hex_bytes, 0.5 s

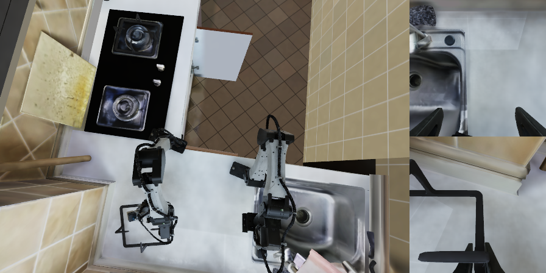R -304 982 -186, -82 58 -2, -12 -14 98, 14. L 204 856 -245, -6 87 -49, -99 0 12, 83. Camera 1070, 0 99 15, 100 0 0

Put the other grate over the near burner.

7ED80980B7F0802800FFF8008008008008008001B9
